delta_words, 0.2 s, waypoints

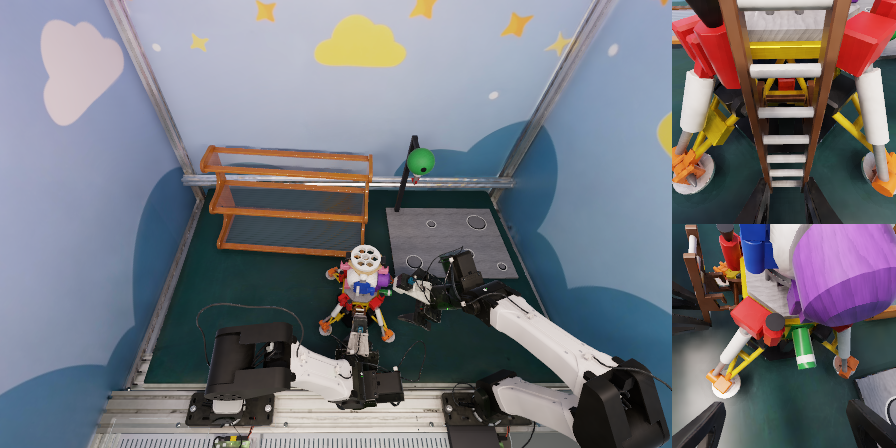R 197 753 368, -63 73 28, 25 -15 96, 88. L 72 821 297, 8 49 87, 100 0 -9, 26. Camera 882, 2 77 64, 100 -2 0

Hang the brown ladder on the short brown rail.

R down 5 near 3 tipnear 1 open 1 L right 2 down 2 away 6 tipaway 0 close 13
